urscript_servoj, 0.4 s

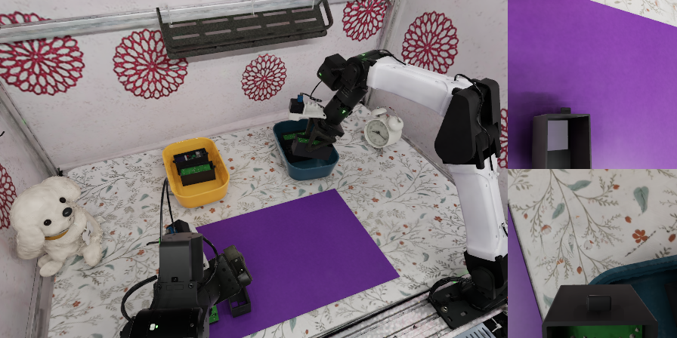R joints 13 127 122 -70 -28 -53, 451 -123 146, 12 50 -86, 94 -33 -6, 40. L joints -19 34 31 -41 12 -29, 193 202 127, 57 -42 -71, -7 -88 46, 84. Camera -80 239 651, 67 -25 -69, -36 -93 0
servoj([0.2266, 2.2081, 2.1223, -1.2169, -0.4923, -0.9333]) # right
rq_move(143) # right
servoj([-0.3330, 0.5978, 0.5339, -0.7120, 0.2178, -0.5000]) # left
rq_move(23) # left

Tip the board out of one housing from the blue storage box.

servoj([0.2235, 2.0231, 1.7373, -0.7880, -0.9436, -0.2787]) # right
rq_move(255) # right
servoj([-0.2124, 0.8668, 0.4554, -0.1286, 0.7124, -0.7770]) # left
rq_move(22) # left
